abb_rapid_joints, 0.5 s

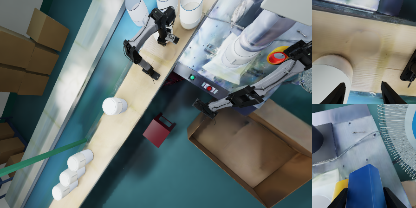R joints -16 115 117 -49 0 0, 521 -457 219, 65 -18 -74, -27 -96 0, 53. L joints -12 88 87 -89 1 68, 251 260 169, -1 0 -100, -98 -18 1, 57. Camera -46 -136 969, -18 21 -96, 55 -78 -28
T_ROB_R: MoveAbsJ [-15.5,115.1,116.9,-49.0,0.2,-0.4], vmax, fine, tool0;
T_ROB_R: g_MoveTo 53.1;
T_ROB_L: MoveAbsJ [-11.9,87.7,86.7,-88.9,0.6,67.8], vmax, fine, tool0;
T_ROB_L: g_MoveTo 56.7;

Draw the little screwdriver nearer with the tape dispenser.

T_ROB_R: MoveAbsJ [-15.1,115.9,118.1,-45.9,0.4,-0.5], vmax, fine, tool0;
T_ROB_R: g_MoveTo 32.4;
T_ROB_L: g_MoveTo 57.1;
